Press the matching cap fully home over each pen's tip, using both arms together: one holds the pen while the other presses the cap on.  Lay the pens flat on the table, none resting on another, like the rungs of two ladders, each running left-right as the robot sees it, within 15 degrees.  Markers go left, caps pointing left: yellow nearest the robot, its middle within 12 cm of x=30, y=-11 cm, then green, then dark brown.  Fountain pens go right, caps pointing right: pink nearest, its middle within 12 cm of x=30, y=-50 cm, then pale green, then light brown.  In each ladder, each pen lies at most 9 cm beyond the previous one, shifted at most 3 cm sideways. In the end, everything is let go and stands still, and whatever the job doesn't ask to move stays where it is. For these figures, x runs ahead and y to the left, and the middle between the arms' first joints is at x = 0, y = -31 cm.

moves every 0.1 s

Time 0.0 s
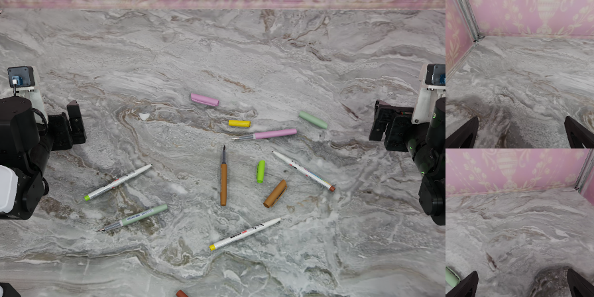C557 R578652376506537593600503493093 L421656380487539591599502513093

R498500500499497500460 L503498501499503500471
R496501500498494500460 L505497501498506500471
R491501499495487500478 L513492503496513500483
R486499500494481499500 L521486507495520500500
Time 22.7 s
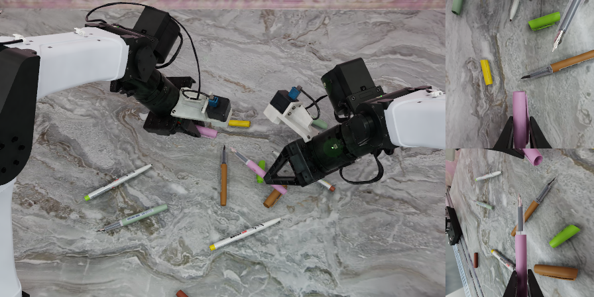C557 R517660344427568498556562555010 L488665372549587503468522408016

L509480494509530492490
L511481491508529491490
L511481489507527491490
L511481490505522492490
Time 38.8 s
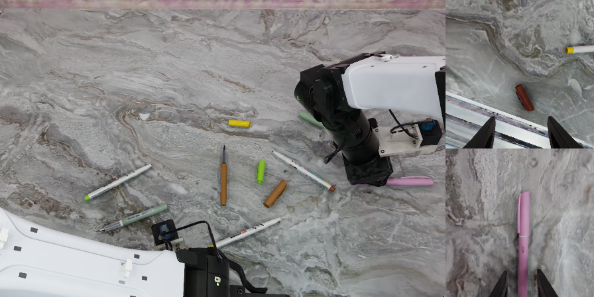C557 R566669350552586498503496400029 L485664295487593533594501534056

R498478504503500501500
R498478505503499502500
R497480506503499502500
R497482506504499502500
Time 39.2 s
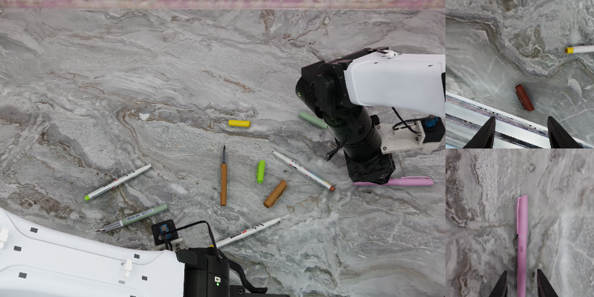C557 R567666350552586498503496400029 L485664295487593533594501534056

R497485505503499502500
R497486505503499502500
R497486505503499502500
R497486506503499502500
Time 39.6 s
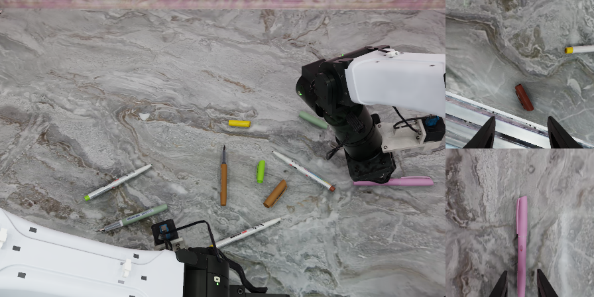C557 R566665350551586499503497400029 L485664295487593533594501534056

R497488505503499502500
R498493503
hold
hold
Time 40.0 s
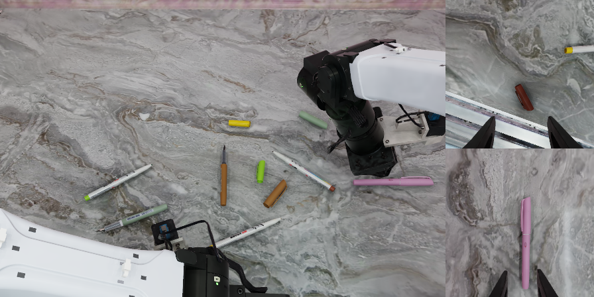C557 R566662351550586501503499400029 L485664295487593533594500534056

hold
hold
hold
R499501501500497500500 L501507502500501500490
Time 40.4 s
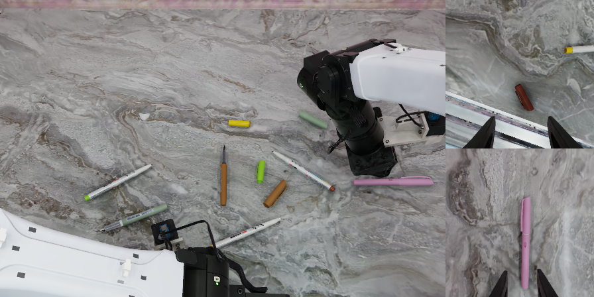C557 R566662351550586501504499400029 L485664295487593533594500534054

R498500501500494500500 L501514504500501500490
R496499501500486500500 L502523506500501500493
R495497501501479500500 L500531506
R493496501502474500500 L497534506
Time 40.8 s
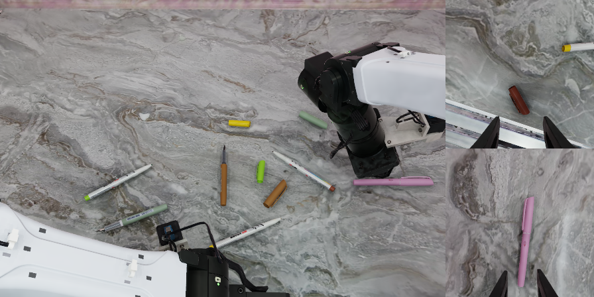C557 R565662350549587505516497401029 L487668296489594533594499533046

R490495503502472499500 L497532504
R490494506503471498500 L498523503
R490494508503470498500 L498516502
R491493507503470498500 L496512502
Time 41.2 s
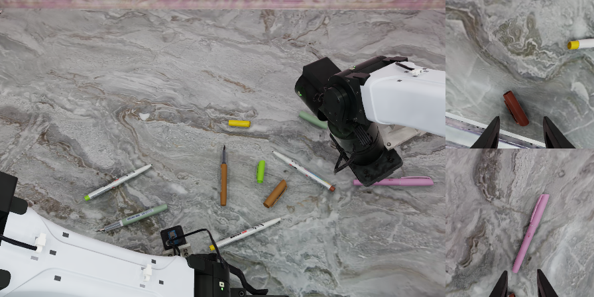C557 R562660349545588516539497408029 L487672296490594533595498532046

R490491508504470498500 L494511502
R489491508504470498500 L492511502500499503500
R488491508504470498500 L492511502500499504500
R488492509504470498500 L493509502500500503460
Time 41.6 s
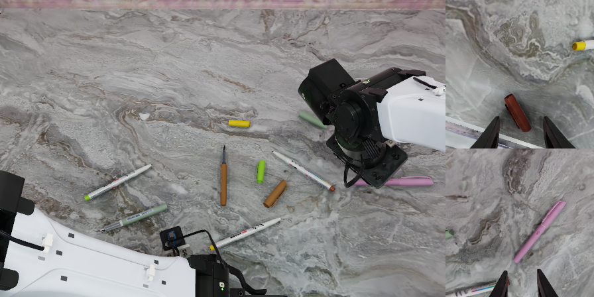C557 R559657349537588530566498425029 L487674297489594533594500533036

R487494508503470499500 L496505501500500502460
R485499508503470500500 L498501500500500500475
R483504507503469501500 L497501500500500501486
R481507507503469501500 L497496500500500501486
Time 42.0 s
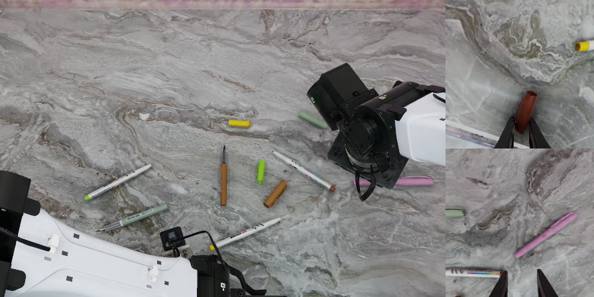C557 R558656349529588539584496447029 L487674297489594533595500533015

R479507508503469502500 L497491500500500501486
R478506510504469503500 L498476500
R477505510504469504500 L498462500
R481503510505477504500 L501463500
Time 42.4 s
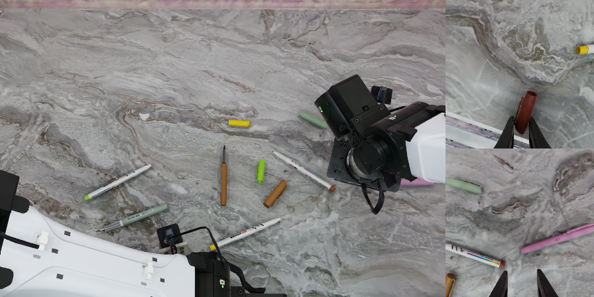C557 R554659348517589543596495473029 L486670297487593533594502533015

R481502511505477504500 L503464502500503498490
R481503511505476504500 L498469504500506501490
R481504510505473504500 L497469510500514502490
R480504509505471505500 L499466515499520502490
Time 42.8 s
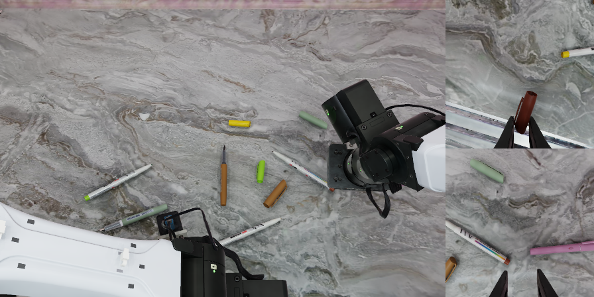C557 R551661348506589545600495496029 L485663298488594533596503526015

R479503510506470505500 L498467521500525502490
R477502510506469506500 L498468525500528503490
R476501510506468506500 L498475527501530503490
R476500510506468506500 L498481528501531504490
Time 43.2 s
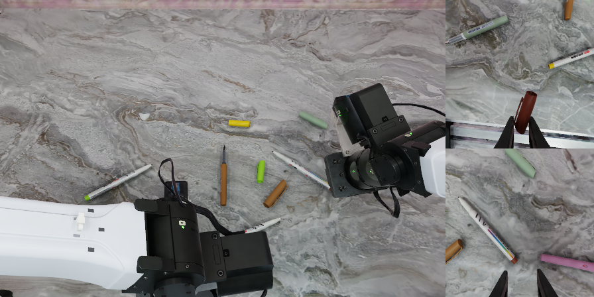C557 R548663347493590543597497523029 L483656306493594533600506503015

R476499510506468506500 L498487527502532504490
R477500508506468505500 L498492527503533503490
R477501507505468505500 L499493527503533502490
R477503506504468505500 L502492528503533501490
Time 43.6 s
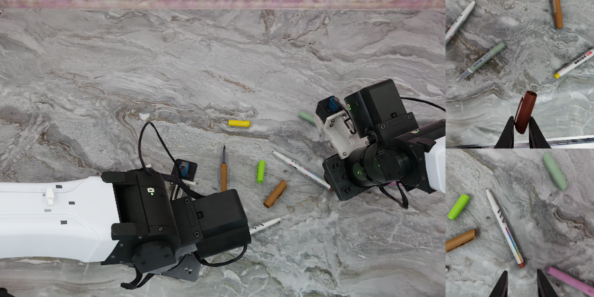C557 R545664348479590539587498549029 L479656314496594534596513476015

R478502506504468505500 L505491529503533500490
R478498507505468505500 L507492528503533500490
R480493510506473506500 L507493527503533499490
R482492510506477506500 L508492526503534498490
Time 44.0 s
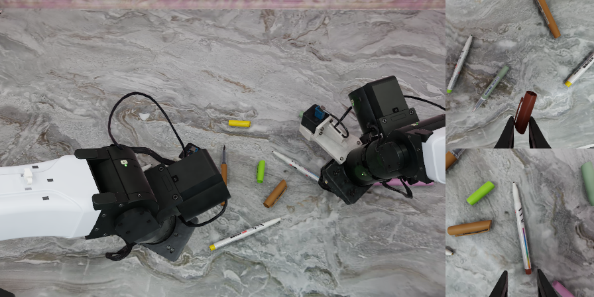C557 R542665347469590532571499571029 L476656323501594535585518451015

R485494508505485506500 L509491527504534497490
R488496506503490505500 L510490528504534497490
R489496507503494505500 L511489528505534496490
R490496508503497505500 L512489529505534496490
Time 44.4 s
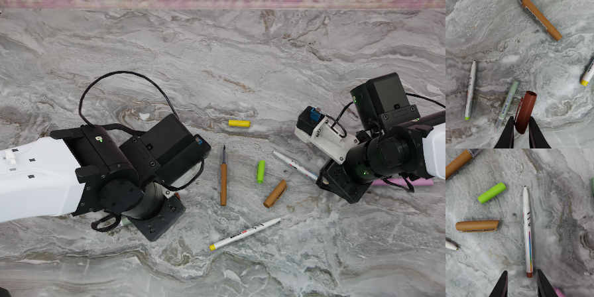C557 R541665347466589530564499577029 L473657330506594533571519432015

R491496508503498505500 L512489529506535495490
R491496509503498505500 L512488530507535495490
R492496509503499504500 L512488530507535495490
R494496509503499503500 L512489531507535495490
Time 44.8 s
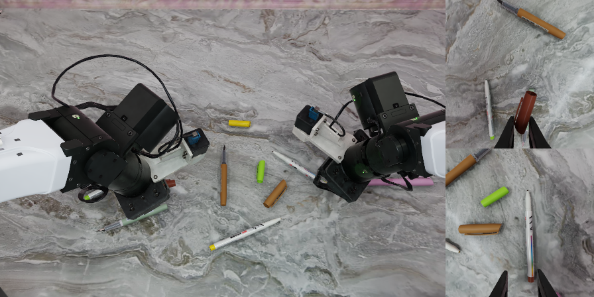C557 R540665348463588530563501578029 L470657339515594530546521414015

R496496506503500502500 L513489532507535494490
R498497503 L515486534509535493490
R499499501 L518483537510535492490
L519482539511535491490
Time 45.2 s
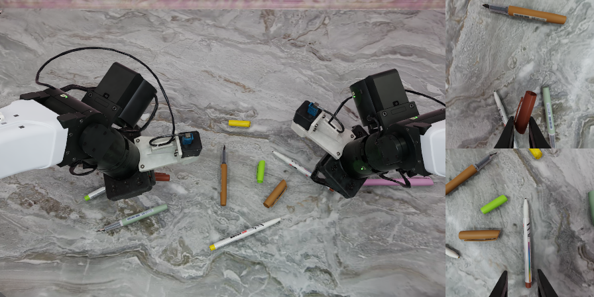C557 R539664349461587532563500578029 L468659345522595524519520404015

L517485540511535491490
L515488539511535490490
L515490538512535490490
L515490537512534490490
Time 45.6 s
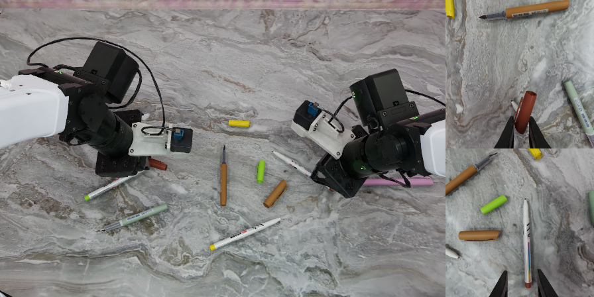C557 R539664350461587532563500578029 L466662354530594518492521403015

L517486530511526490490
L518485529511525490490
L518485527510524490490
L517486526509522491490
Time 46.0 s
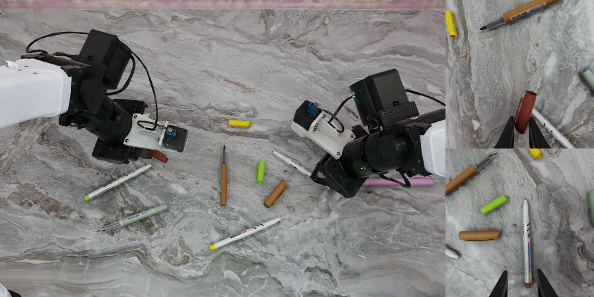C557 R539664350461587532563500578029 L467663360536592514472525407015

L517486522508523491490
L518486517507524491490
L519485515507521491490
L520485511506518491490
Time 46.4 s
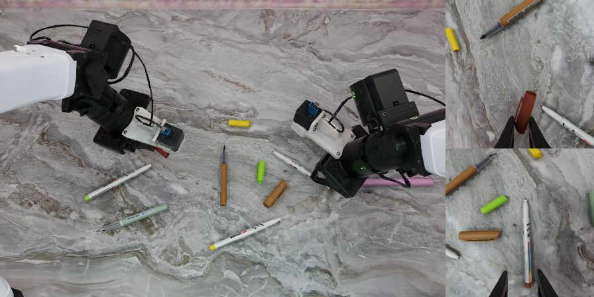C557 R539664350461587532563500578029 L469664364540591509455529415015

L521485507505516491490
L520484506505511492490
L520485505504508492490
L518485505504505493490
